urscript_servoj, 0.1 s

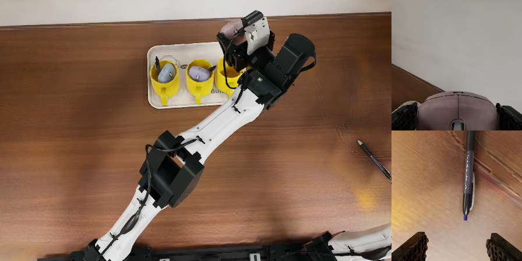R joints -65 106 71 -58 -18 -99, 184 -513 77, 25 17 -95, 56 -83 -1, 48. L joints -48 142 130 -13 -76 -29, 514 -71 271, 87 49 -10, 50 -86 8, 60. Camera 24 31 907, 35 -1 -94, -3 -100 -1
servoj([-1.1325, 1.8526, 1.2467, -1.0152, -0.3125, -1.7196]) # right
rq_move(115) # right
servoj([-0.8443, 2.4839, 2.2662, -0.2287, -1.3207, -0.5013]) # left
rq_move(79) # left

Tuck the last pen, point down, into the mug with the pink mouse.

servoj([-1.1470, 1.8897, 1.2892, -1.0237, -0.3889, -1.6925]) # right
rq_move(116) # right
servoj([-0.8601, 2.5587, 2.2440, -0.1562, -1.3761, -0.4364]) # left
rq_move(137) # left
